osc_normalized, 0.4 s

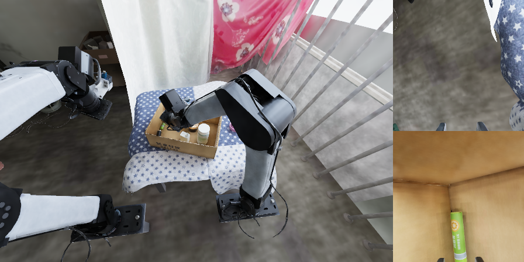R 384 42 65, 60 32 -73, -35 -72 -60, 26. L 329 282 192, 43 28 -86, -23 -88 -40, 27. Camera -65 -17 580, 59 -10 -80, -11 -99 4

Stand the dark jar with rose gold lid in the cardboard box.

[-0.027, -0.164, 0.060, -0.288, 0.192, -0.280, 0.45, 0.000, 0.000, 0.000, 0.000, 0.000, 0.000, 0.43]
